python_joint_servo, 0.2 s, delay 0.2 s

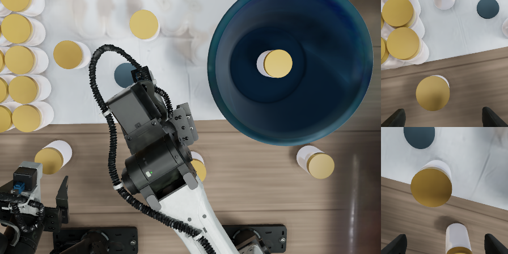R joints 32 108 100 -79 -1 15, 311 16 154, 5 4 -100, 30 -95 -3, 75. L joints 29 50 47 -59 19 35, 206 236 162, 54 -6 -84, -16 -99 -4, 74. Camera 431 -17 855, -18 -3 -98, 0 -100 3
right.servo_j([0.554, 1.889, 1.752, -1.373, -0.013, 0.257])
right.gripper.move(0.075)
left.servo_j([0.513, 0.871, 0.824, -1.038, 0.323, 0.608])
left.gripper.move(0.074)

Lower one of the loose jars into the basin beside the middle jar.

right.servo_j([0.582, 2.053, 1.944, -1.470, -0.007, 0.325])
right.gripper.move(0.074)
left.servo_j([0.685, 0.898, 0.756, -1.008, 0.439, 0.793])
